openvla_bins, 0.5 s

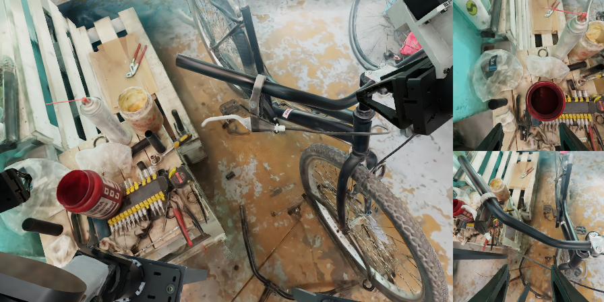R 203 -84 364, -41 -20 89, 83 -49 27, 46. L -428 67 537, -19 -18 96, 92 -38 11, 60. Camera 827, -8 -40 -91

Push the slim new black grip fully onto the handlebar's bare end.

110 123 137 136 112 106 126 94 149 148 137 113 114 162
